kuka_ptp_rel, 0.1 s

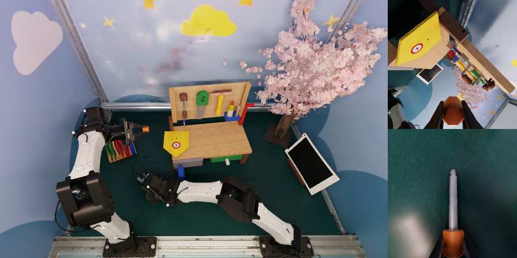R joints 72 139 103 -14 12 14, 231 256 17, 40 52 -76, 79 -61 0, 22. L joints 17 94 81 -50 66 -72, 381 264 278, 46 -82 -35, 70 8 71, 22. Camera -124 68 897, 63 -1 -77, -1 -100 1

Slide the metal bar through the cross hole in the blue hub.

R: PTP_REL {A1 -0.06, A2 -1.46, A3 -0.31, A4 -1.15, A5 -0.18, A6 -0.29}
R: GRIP(0.1)
L: GRIP(0.4)
